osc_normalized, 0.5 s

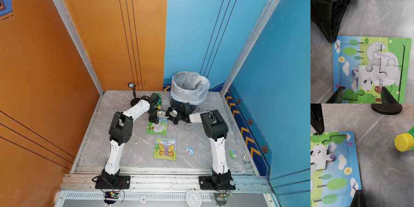R 452 -39 17, 23 83 -50, 96 -26 1, 0. L 399 42 70, 5 -32 -95, -99 7 -8, 49. Camera -122 48 897, 64 1 -77, 1 -100 -1

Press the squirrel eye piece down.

[-0.004, 0.001, 0.001, 0.000, 0.000, 0.000, 1.00, 0.008, 0.065, -0.118, -0.079, 0.062, 0.004, -0.08]
